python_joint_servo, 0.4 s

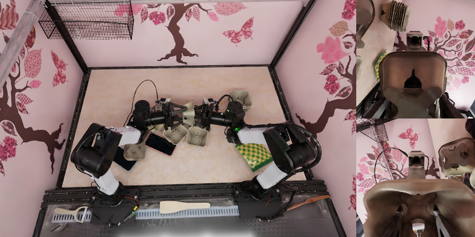R joints 24 95 33 58 -52 101, 304 -29 183, 25 97 -5, -26 2 -97, 43. L joints -26 99 39 55 55 -101, 304 2 183, 15 -99 -6, 26 -2 97, 61. Camera -126 47 917, 49 -2 -87, -4 -100 0
right.servo_j([0.411, 1.659, 0.581, 1.004, -0.909, 1.769])
right.gripper.move(0.043)
left.servo_j([-0.446, 1.726, 0.683, 0.956, 0.955, -1.761])
left.gripper.move(0.061)

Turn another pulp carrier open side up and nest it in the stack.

right.servo_j([0.411, 1.660, 0.583, 1.004, -0.907, 1.771])
right.gripper.move(0.066)
left.servo_j([-0.446, 1.726, 0.684, 0.958, 0.953, -1.761])
left.gripper.move(0.060)
